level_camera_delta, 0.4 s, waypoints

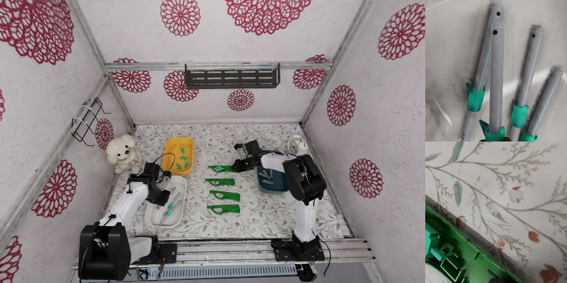R 115 865 527, -60 76 24, 77 47 44, 0. L -229 821 325, 10 99 13, 94 -5 -35, 12. Camera 880, 0 77 64, 100 0 0

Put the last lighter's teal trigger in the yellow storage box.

R501503500499500499500 L494500509505497504511
